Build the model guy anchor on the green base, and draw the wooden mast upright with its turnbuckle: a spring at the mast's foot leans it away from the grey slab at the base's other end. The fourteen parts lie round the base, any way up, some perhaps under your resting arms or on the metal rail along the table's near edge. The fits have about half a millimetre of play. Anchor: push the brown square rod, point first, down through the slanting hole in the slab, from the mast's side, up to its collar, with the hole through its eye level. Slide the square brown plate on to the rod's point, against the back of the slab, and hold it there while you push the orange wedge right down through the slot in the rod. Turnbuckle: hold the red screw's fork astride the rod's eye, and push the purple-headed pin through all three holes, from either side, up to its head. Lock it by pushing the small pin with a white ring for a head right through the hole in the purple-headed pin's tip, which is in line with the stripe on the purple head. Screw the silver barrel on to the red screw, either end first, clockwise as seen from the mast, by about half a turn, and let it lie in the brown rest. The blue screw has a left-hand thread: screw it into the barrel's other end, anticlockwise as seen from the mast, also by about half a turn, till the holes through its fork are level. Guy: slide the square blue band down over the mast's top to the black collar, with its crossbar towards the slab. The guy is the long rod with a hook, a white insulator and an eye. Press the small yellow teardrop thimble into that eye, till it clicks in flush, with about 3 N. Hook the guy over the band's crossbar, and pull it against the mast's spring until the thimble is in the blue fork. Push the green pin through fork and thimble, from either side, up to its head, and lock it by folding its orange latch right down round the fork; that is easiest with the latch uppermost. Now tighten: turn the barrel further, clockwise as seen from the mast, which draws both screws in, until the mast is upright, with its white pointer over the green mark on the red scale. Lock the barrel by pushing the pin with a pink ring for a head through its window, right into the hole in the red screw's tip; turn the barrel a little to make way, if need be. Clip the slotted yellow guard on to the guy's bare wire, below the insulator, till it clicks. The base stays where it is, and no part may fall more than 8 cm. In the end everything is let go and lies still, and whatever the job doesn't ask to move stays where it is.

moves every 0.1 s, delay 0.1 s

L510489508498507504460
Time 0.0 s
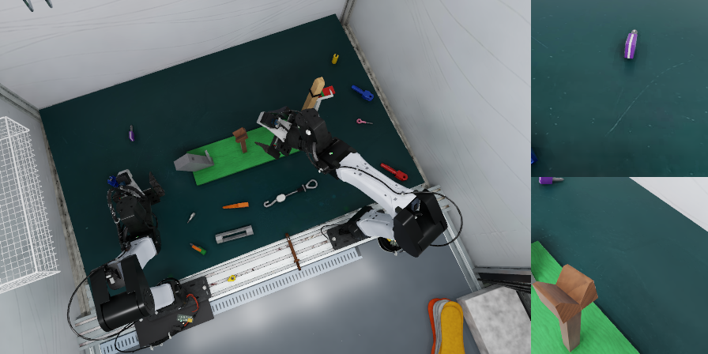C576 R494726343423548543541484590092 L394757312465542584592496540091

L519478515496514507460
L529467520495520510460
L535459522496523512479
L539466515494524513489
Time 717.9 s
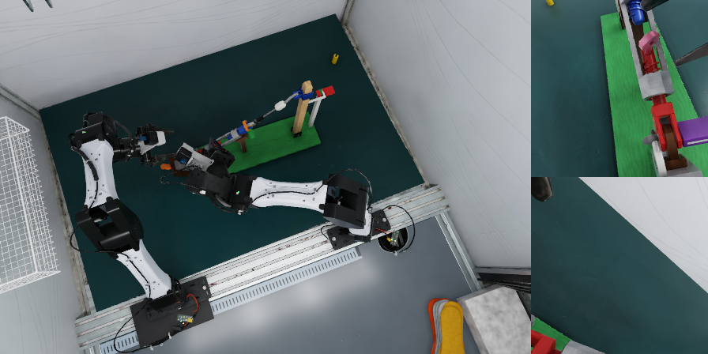C576 R455728332467541585562441552041 L429731333587541528523518404063

R497457496503501513500
R497457496504501513500
R497457496504501513500
R497458496504501513500
R497458496503500513500
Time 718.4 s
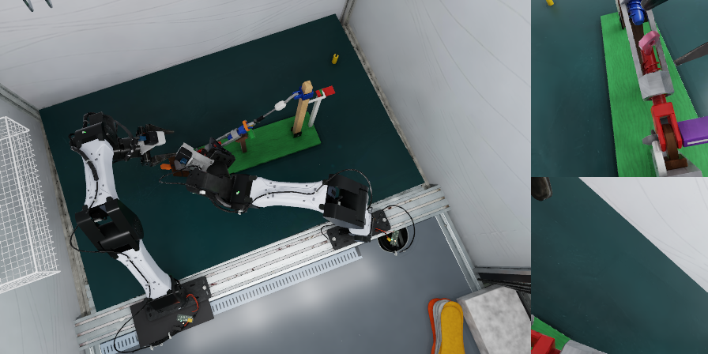C576 R455728332468541585562441552041 L429731333587541528523518404063

R497458496503500513500
R497458496503500513500
R497458496503500513500
R497459496503500512500
R496462497503500512500
R496472498503501509500
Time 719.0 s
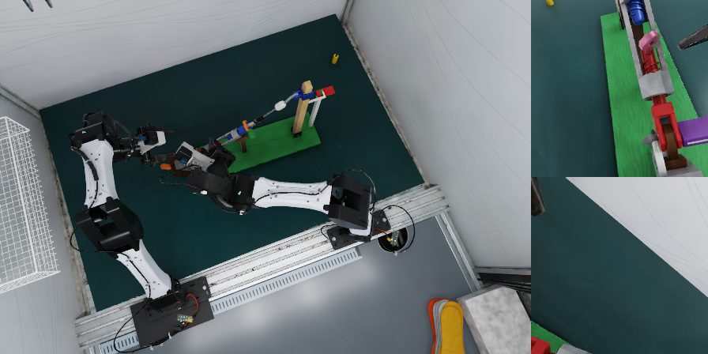C576 R455723331465539586564443552041 L429731333587541528523518404063

R497484500502501506500
R498490500501501504500
R497491499501500504500
R497491499501500504500
R497491500501501504500
R503478500501501503500
R509465500501501503500
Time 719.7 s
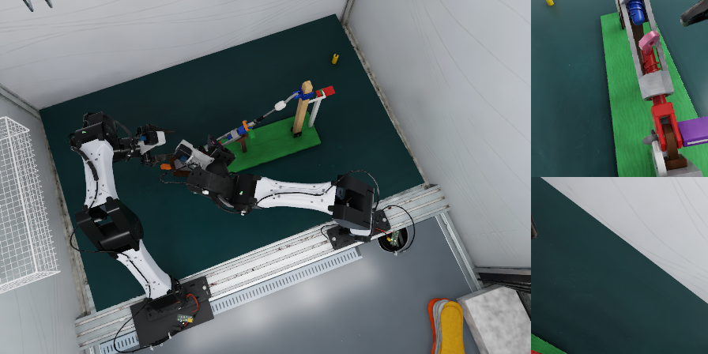C576 R455719331464536586566445551041 L429731333587541528523518404063

R514453510499501504500
R517447519497501505500
R519449534494502505500
R522458548491502504500
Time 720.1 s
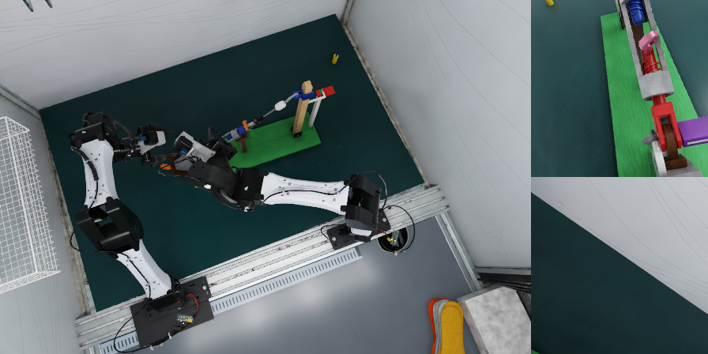C576 R457706334463535586569449551041 L429731333587541528523518404063

R522472547490501502500
R519483539490500501500
R515490531490498501500
R507498518492497500500
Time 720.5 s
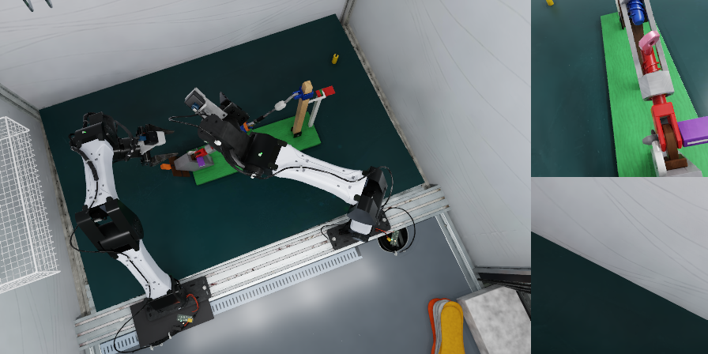C576 R466693350466539586575456549041 L429731333587541528523518404063

R507500520493498500500
R510501524493499500500
R514497532493500501500
R509501526494500501500
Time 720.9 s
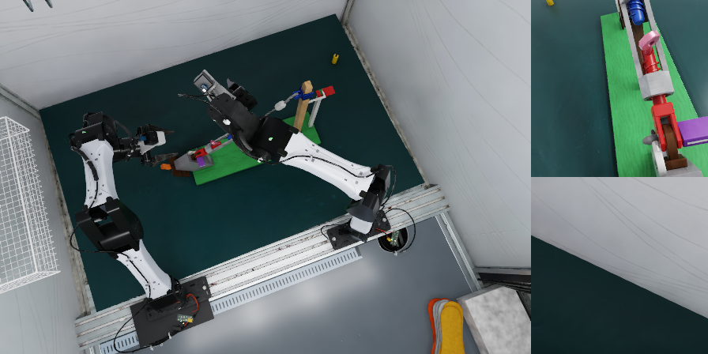C576 R471688357466542584577461551041 L429731333587541528523518404063

R508505526494500500500
R509509527494499500500
R513506533493500501500
R510507527495500500500
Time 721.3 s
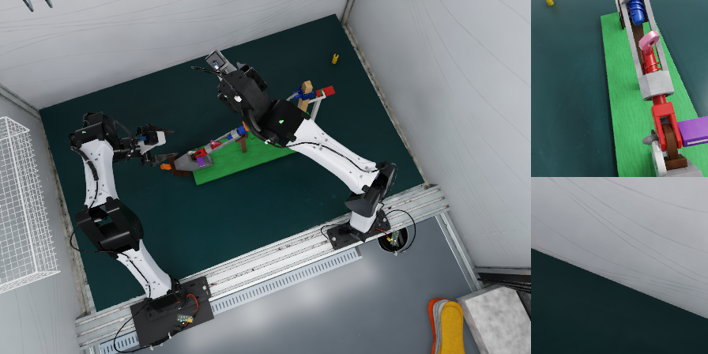C576 R477684366467544584580465550041 L429731333587541528523518404063

R511505527495500500500
R512508528495499500500
R515507533495499500500
R512509528496499500500
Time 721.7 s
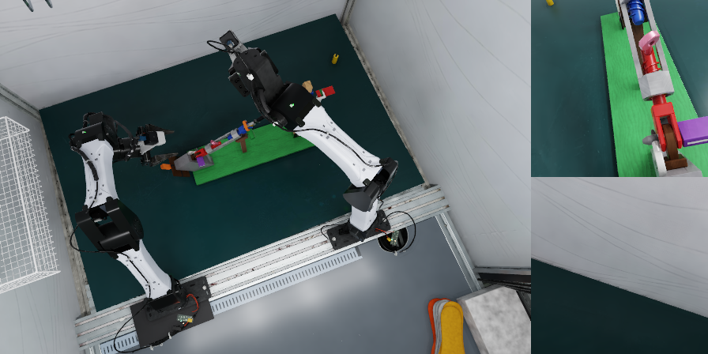C576 R484682375468545583582470548041 L429731333587541528523518404063

R513511527496499499500
R513512528496499499500
R517511533496499500500
R512511528496499500500
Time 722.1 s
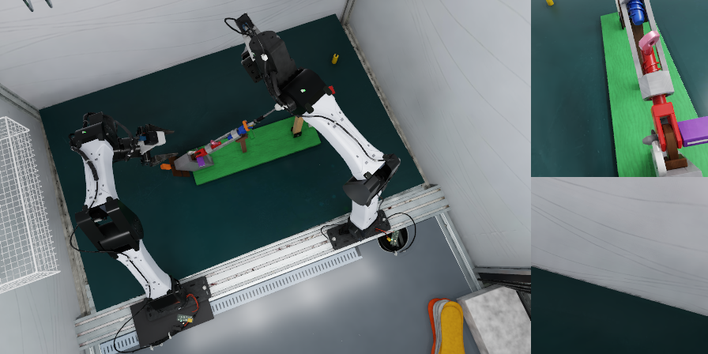C576 R491681383470546583584472546041 L429731333587541528523518404063

R514514528496499499500
R514516528496499499500
R519517532495499499500
R514516526496499499500
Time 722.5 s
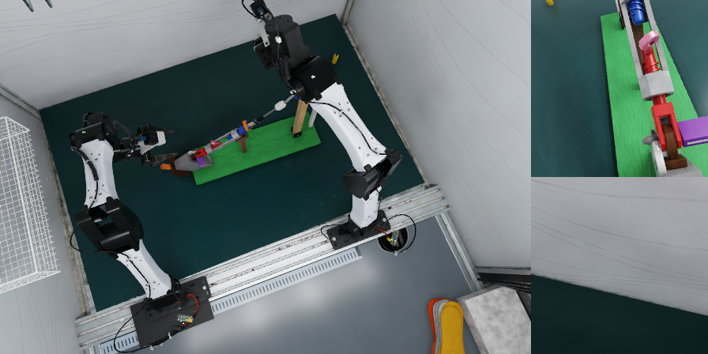C576 R499681391472547583586475544041 L429731333587541528523518404063

R516518527496499499500
R516521527496498499500
R520523532495499499500
R514520527496499499500
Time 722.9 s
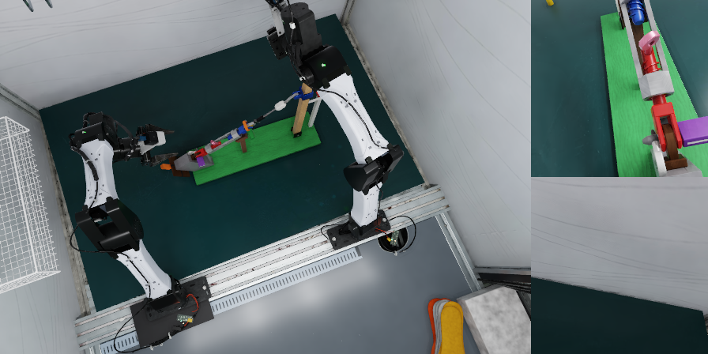C576 R507683399474549583588476541041 L429731333587541528523518404063

R516522526496499499500
R517525524495498500500
R521528528495499500500
R515526525495499500500
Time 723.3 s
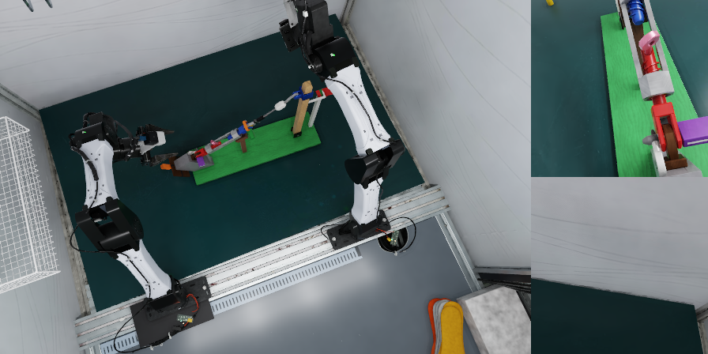C576 R515687406476551582589478539041 L429731333587541528523518404063

R516530526495499499500
R516530525495498500500
R521531527495499500500
R516526523496499500500
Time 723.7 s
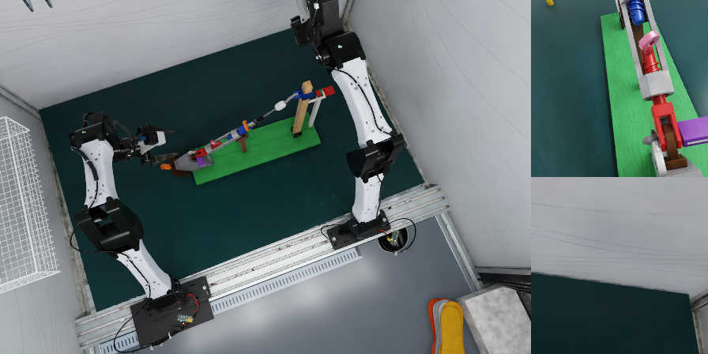C576 R523693412479555580590480538041 L429731333587541528523518404063

R517530523495499500500
R515532522495498501500
R520535524494498501500
R515529520496498501500
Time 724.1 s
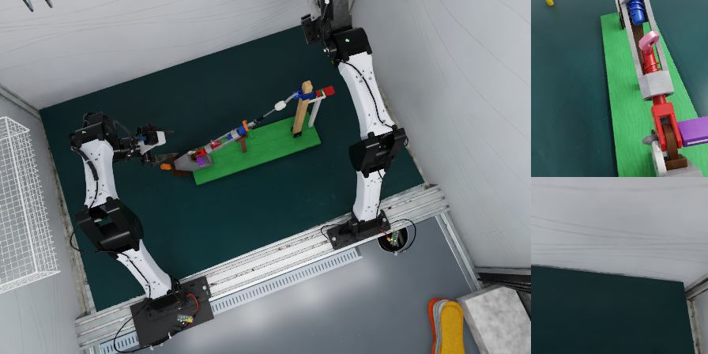C576 R530700417481560578591482536041 L429731333587541528523518404063

R516534519495499501500
R515537518494498501500
R518544519493499501500
R514542517493498501500
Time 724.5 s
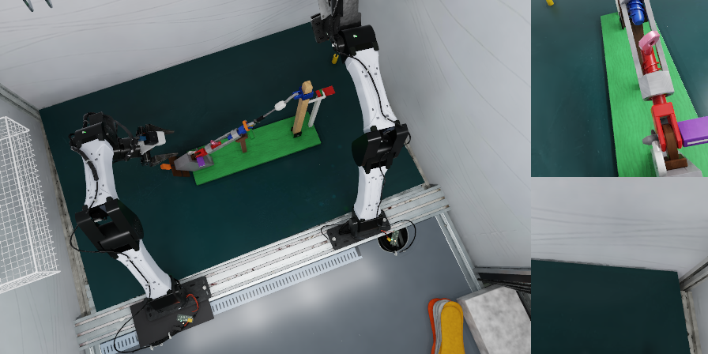C576 R537705421482562576592484535041 L429731333587541528523518404063

R515547516492499501500
R515547514491498502500
R517552514490499502500
R514546512492498501500
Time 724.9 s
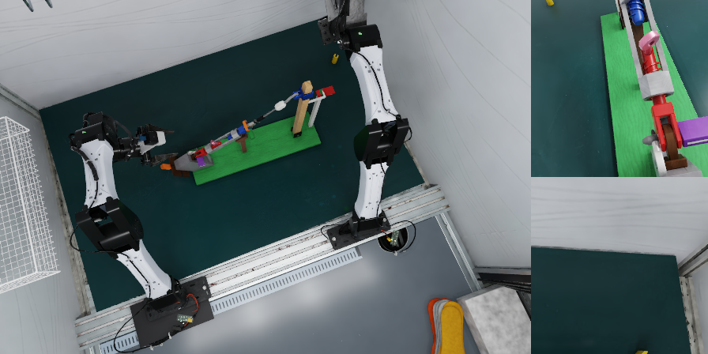C576 R543714424483567572593487534041 L429731333587541528523518404063

R514548509491499502500
R513550506490498502500
R515555507490498503500
R512549507491498502500
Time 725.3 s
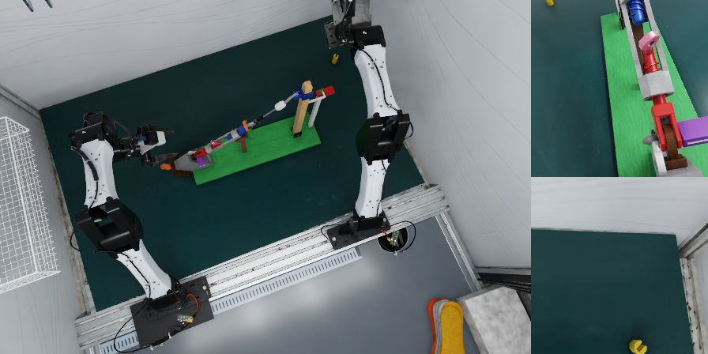C576 R549723425484572568594491532041 L429731333587541528523518404063

R513553504490499503500
R511553502489499503500
R512555500489499504500
R510550501490499503500
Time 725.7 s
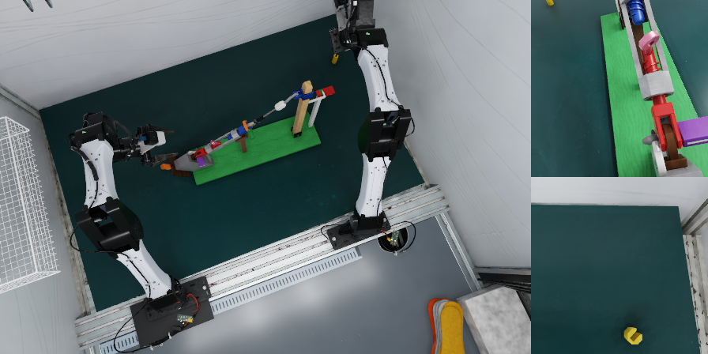C576 R554734426484577562595495531041 L429731333587541528523518404063

R509549499490499504500
R506544498491498504500
R504541497491498504500
R504539497492498503500
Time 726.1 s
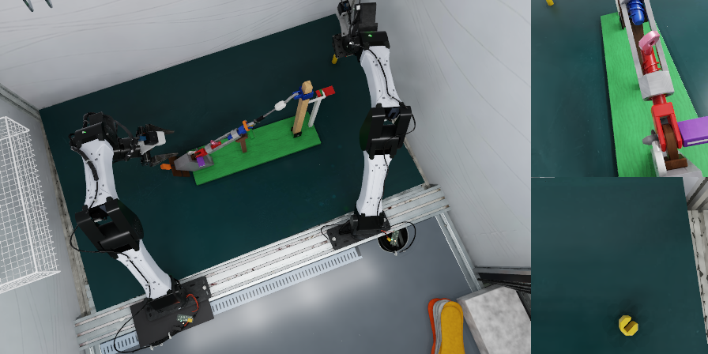C576 R558742425483580557595498530041 L429731333587541528523518404063

R503538497492499503500
R501534496493498503500
R501532497493498503500
R502532497493498503500
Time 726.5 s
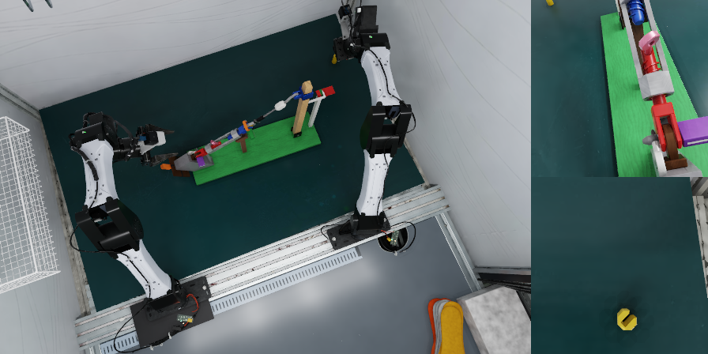C576 R559746425483582554595500530041 L429731333587541528523518404063

R503533497493499503500
R503533497493499503500
R502532496493499503500
R500530497494498503500
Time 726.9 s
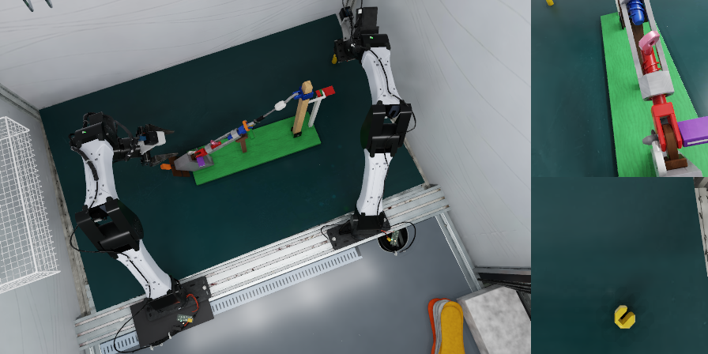C576 R560748424483583553596501529041 L429731333587541528523518404063

R500528497494498503500
R499526497495498502500
R500526497495498502500
R500525497495498502500
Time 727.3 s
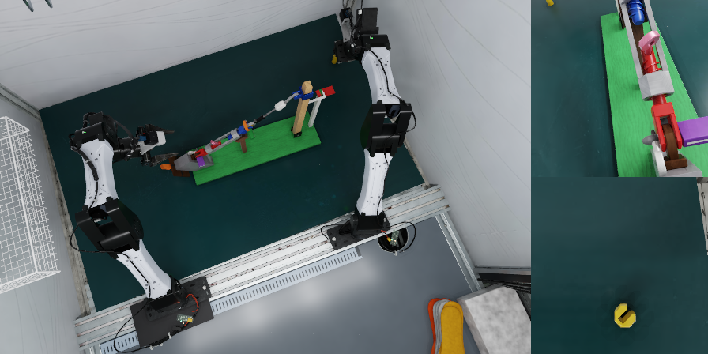C576 R560750424482583552596502529041 L429731333587541528523518404063

R500523498495499502500
R500522499496499502500
R500522499496499502500
R500522499496498502500
R500522499496498502500
R500522499496498502500
R500522499496499502500
R500522499496499502500
R500520499496499502500
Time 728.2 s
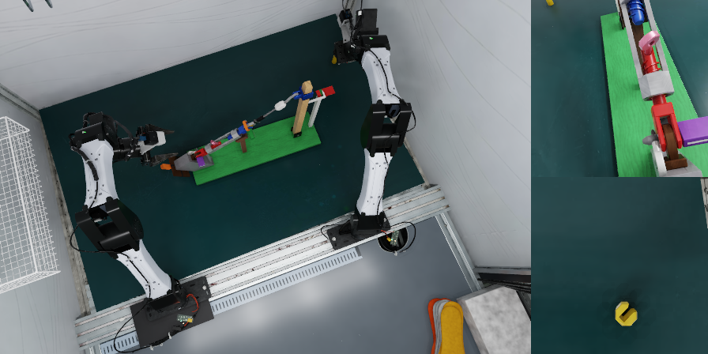C576 R560751424482584551596503529041 L429731333587541528523518404063

R499517499497499502500
R499515499497499502500
R499515499497499502500
R500515499497499502500
R500515499497499502500
R500515499497499502500
R500515499497499501500
R499515499497499501500
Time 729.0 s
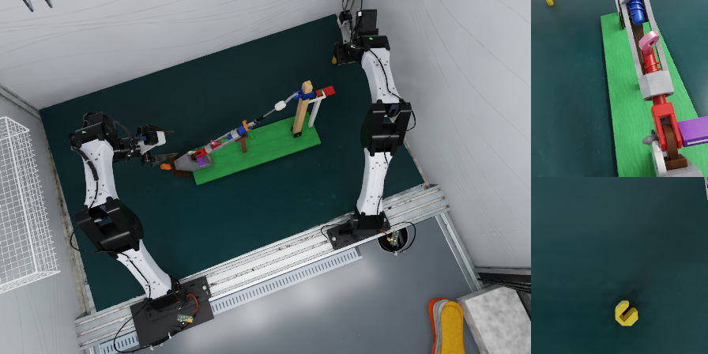C576 R560752424481584550596503529041 L429731333587541528523518404063

R499513499
R499509499
R499507499
R499507499
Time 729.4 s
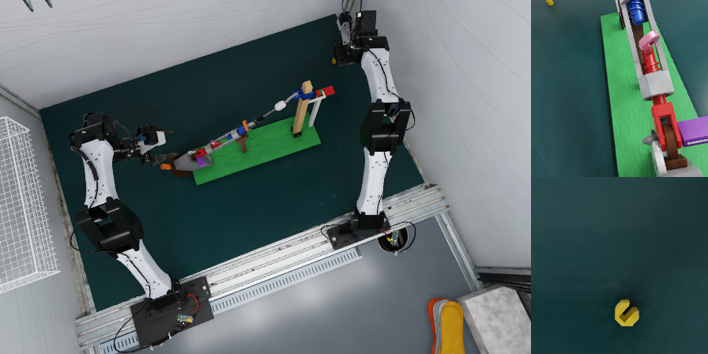C576 R560754424481585549595504529041 L429731333587541528523518404063

R499507499
R499507499
R500507499
R500504500
R502503499499499499500
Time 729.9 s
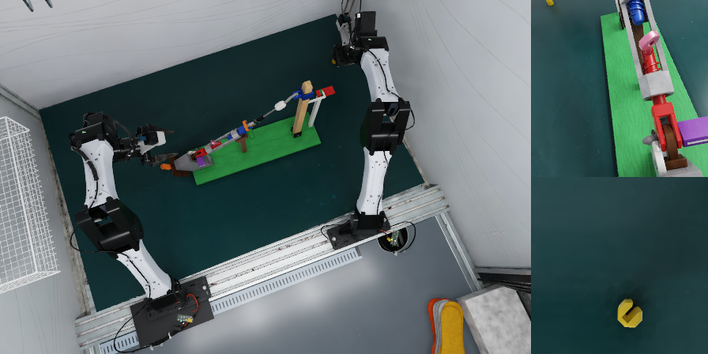C576 R560755423480585548595505530041 L429731333587541528523518404063

R505502498498499496500
R506501498498499495500
R506499498499499495500
R505496500500500496500
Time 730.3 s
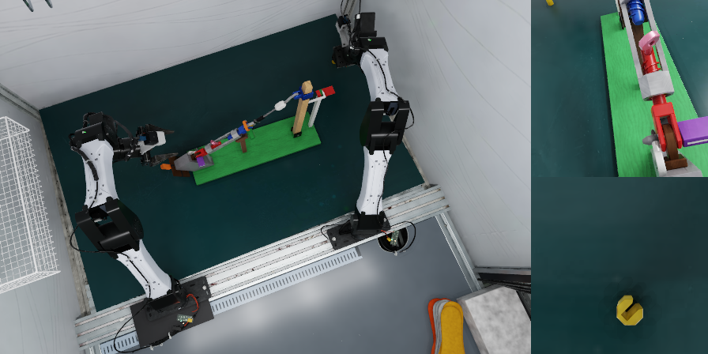C576 R560757423481586546595505531041 L429731333587541528523518404063

R505494500500500497500
R504494500
R504494501
R504494501
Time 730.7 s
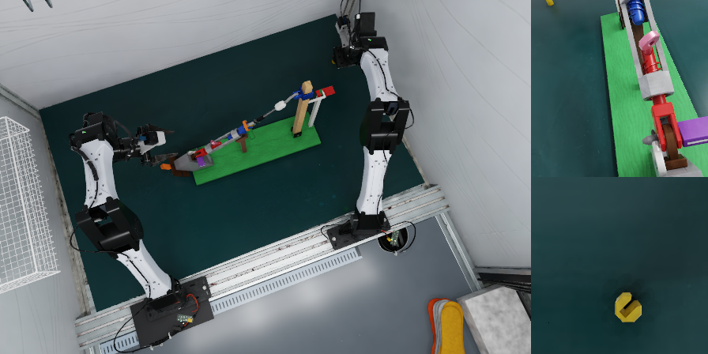C576 R560757423481587546595504531041 L429731333587541528523518404063

R504495501
R504495501
R504495501
R504495501
R504495501
R504495501
R504495501
R504495501
R504495501
R503495501
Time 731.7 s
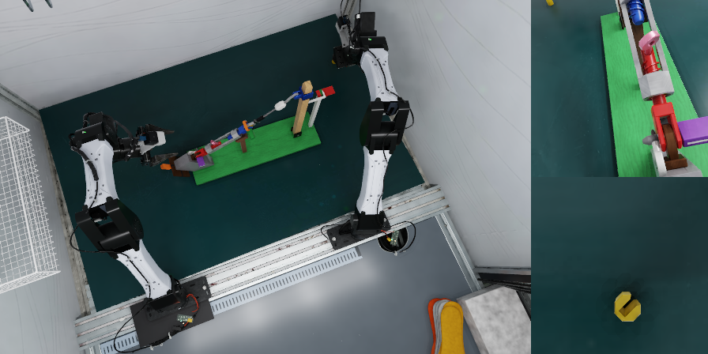C576 R561757423482587546595503531041 L429731333587541528523518404063

R502496501
R502497500
R502497501
R501497501
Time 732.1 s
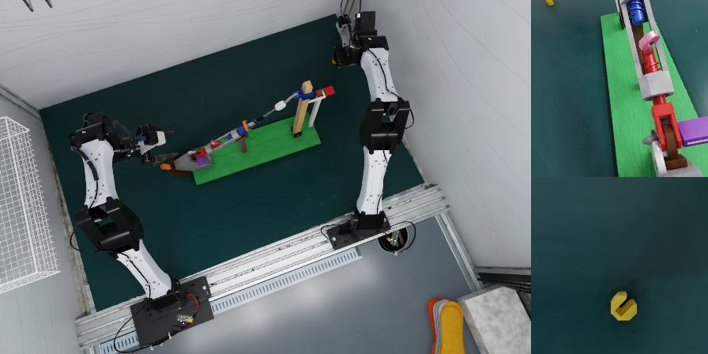C576 R561757423483587546595503531041 L429731333587541528523518404063

R501498501
hold
hold
hold
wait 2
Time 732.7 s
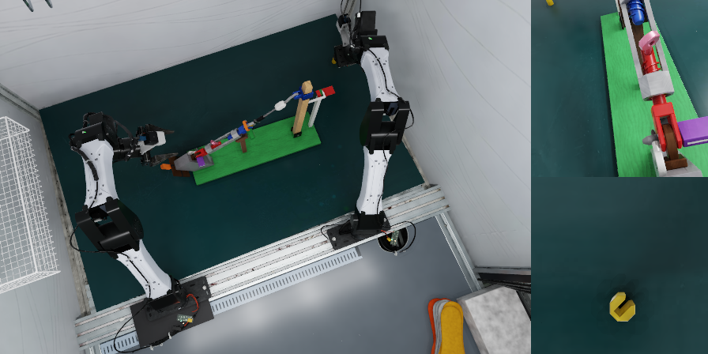C576 R561756423483587546595502531041 L429731333587541528523518404063

R498507505501502499500
R495514509501503500500
R493518513501504500500
R494515512501504501500
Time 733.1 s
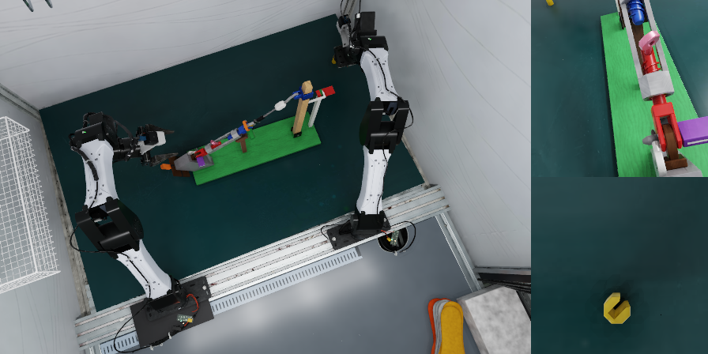C576 R562759424485588546596501530041 L429731333587541528523518404063

R493509511502503501500
R492503511503501501500
R491500512504501501500
R491502512504500501500
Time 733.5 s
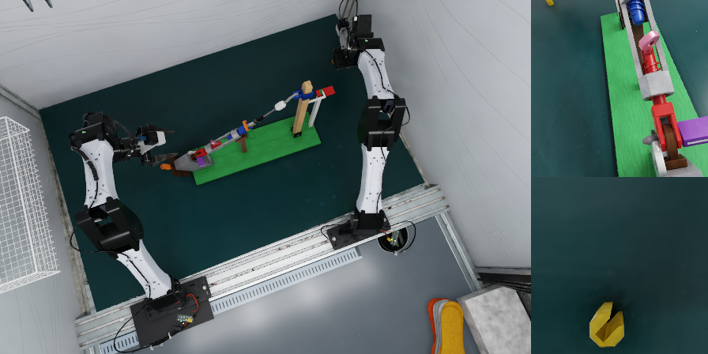C576 R562764426486588545596501527041 L429731333587541528523518404063

R491504509
R491505509
R491504509
R490502509
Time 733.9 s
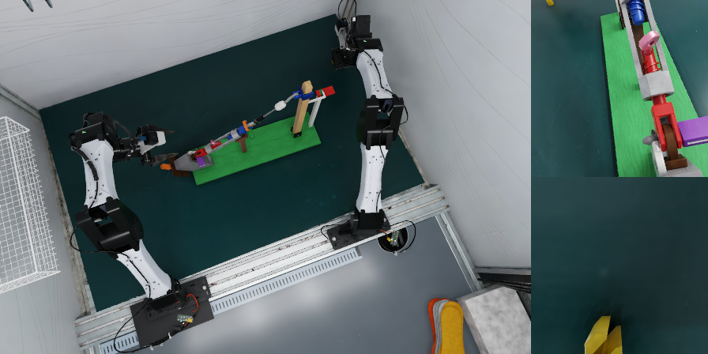C576 R562766427486588545596501527041 L429731333587541528523518404063

R491500508
R491498507
R492497505
R492497504
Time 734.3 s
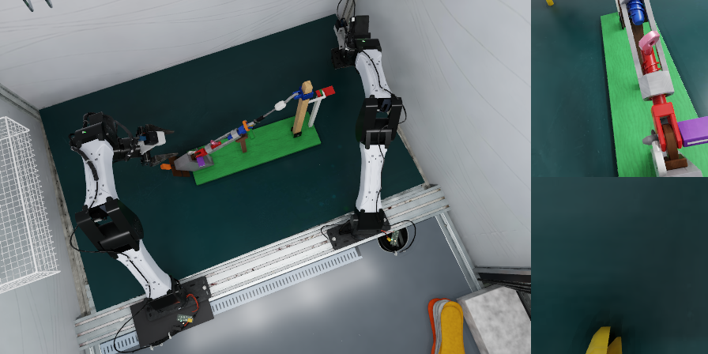C576 R562768428486588546596501527041 L429731333587541528523518404063

R492497504
R492497504
R492497504
R492497504
R492497504
R492497504
R492497504
R493497503
R495498503
R498499502
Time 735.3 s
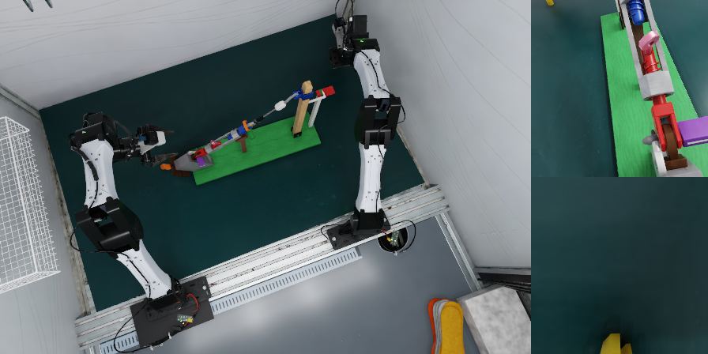C576 R560767429485587547596501528041 L429731333587541528523518404063

hold
hold
hold
R501500501500501500460
R501500500500501500460
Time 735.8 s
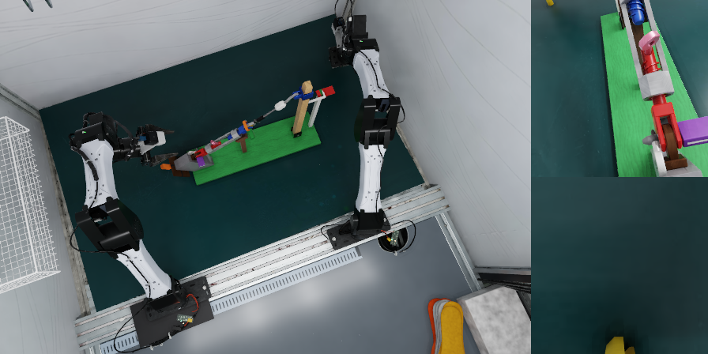C576 R559767429485587547596501527030 L429731333587541528523518404063

R501500500500501500482
R501501499500500500485
R501501499499500500485
R500501499499500500485
hold
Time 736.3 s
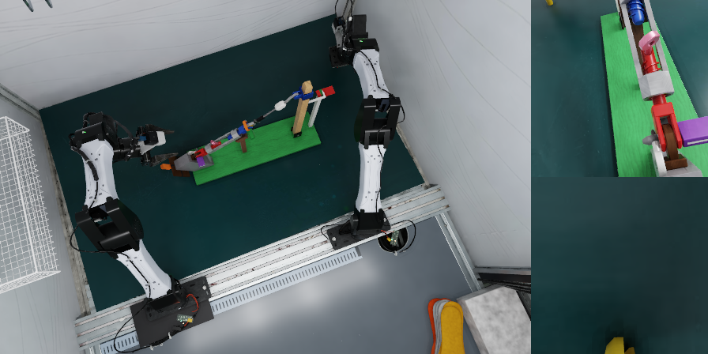C576 R560766430486587548596501527016 L429731333587541528523518404063

R501502498
R501502497
R501502497
R501502496
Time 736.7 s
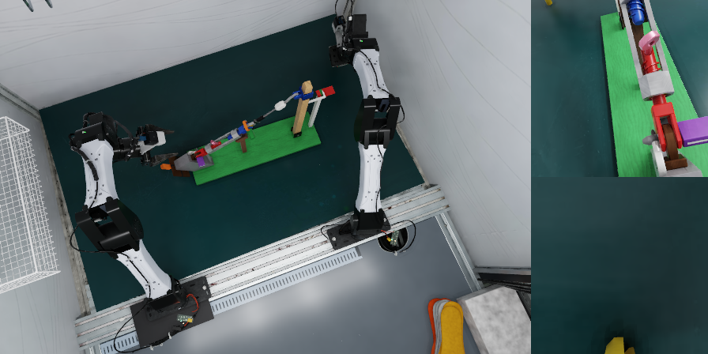C576 R560766430486586548596501527016 L429731333587541528523518404063

R501502496
R501502497
R501502497
R501502496
R501503496
R501503496
R501503496
R501503496
R501503496
R501503496
R501503496
